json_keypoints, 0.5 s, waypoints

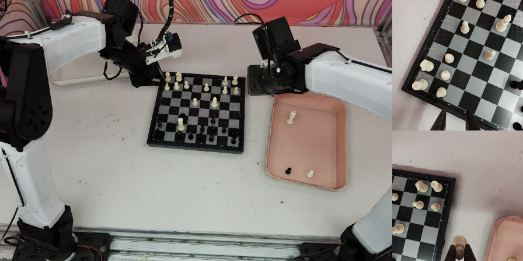R 391 -127 114, 56 10 -82, 11 -99 -4, 9. L 411 129 95, 21 -49 -85, -93 -36 -3, 17. Camera -126 1 708, 53 4 -85, 5 -100 -1
{"right": {"points": [323.1, -138.8, 212.3, 389.0, -112.2, 114.6, 392.3, -141.1, 113.3]}, "left": {"points": [385.9, 187.8, 197.1, 393.6, 122.9, 94.7, 428.3, 136.1, 95.7]}}

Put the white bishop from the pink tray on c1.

{"right": {"points": [391.1, -35.8, 208.4, 457.9, -18.9, 109.7, 458.6, -39.2, 108.7]}, "left": {"points": [460.6, 258.5, 202.1, 503.1, 203.6, 102.5, 527.1, 230.8, 104.4]}}
